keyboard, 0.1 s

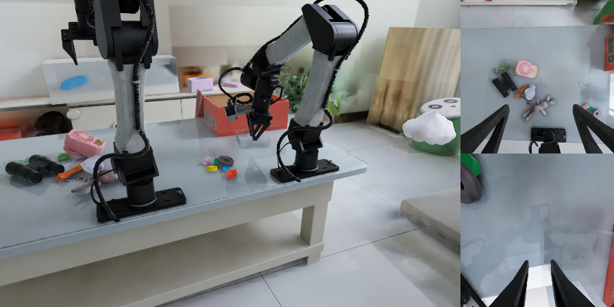R 80 343 961, -18 98 3, -16 -6 99, 33. L -360 86 845, -21 87 44, 92 2 40, 94. Camera 396, 0 39 92, 100 0 0

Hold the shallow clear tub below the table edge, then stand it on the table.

R> x1
